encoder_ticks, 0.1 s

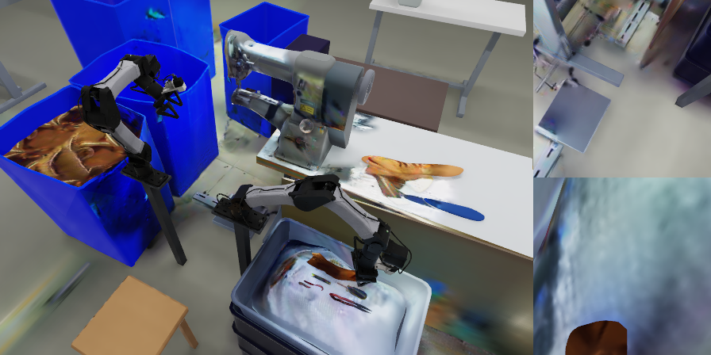R joints -87 149 115 -57 6 -22, 10 -707 -81, -10 2 -99, -90 -42 8, 67. L joints 12 68 67 -81 40 71, 215 170 212, 24 -60 -76, -89 -45 8, 91. Camera -596 -645 1021, 59 30 -75, 45 -89 0
1061,3740,3360,1394,2120,1794,67,2186,2820,2814,1131,2508,2852,91

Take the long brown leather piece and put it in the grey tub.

1056,3628,3300,1361,2111,1807,68,2186,2820,2814,1131,2508,2852,92
